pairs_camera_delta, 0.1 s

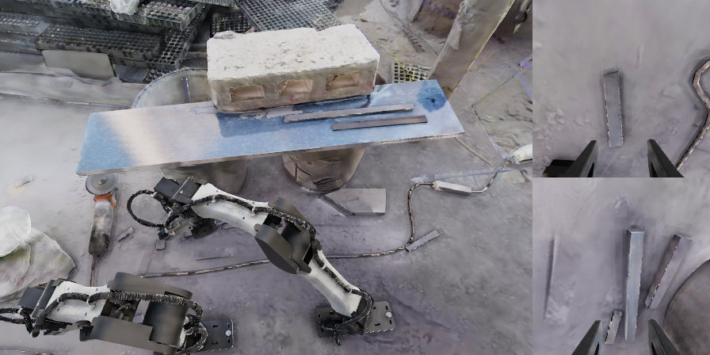R -183 140 915, -4 39 92, -42 -84 34, 39. L -396 359 794, -1 51 86, -28 -83 49, 43. Camera 920, -2 -53 -85

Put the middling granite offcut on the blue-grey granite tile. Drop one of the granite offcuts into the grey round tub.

R: position x=+2 y=-2 z=+1 rotation rx=+0.0 ry=+0.6 rz=-0.4 grip=+1 | L: position x=+8 y=+5 z=+0 rotation rx=-1.3 ry=+1.6 rz=-1.4 grip=+1
